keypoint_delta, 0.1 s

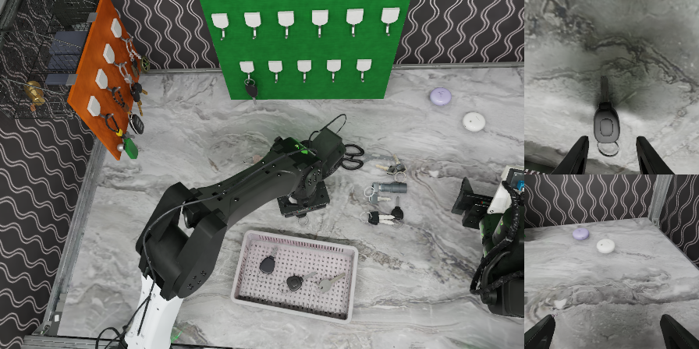R 366 781 343, 22 33 92, 97 4 -25, 90. L -7 839 345, 0 99 10, 98 -2 22, 42. Camera 868, -10 89 45, 99 11 0

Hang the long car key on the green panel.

R500500500 L498515500497504492488499491
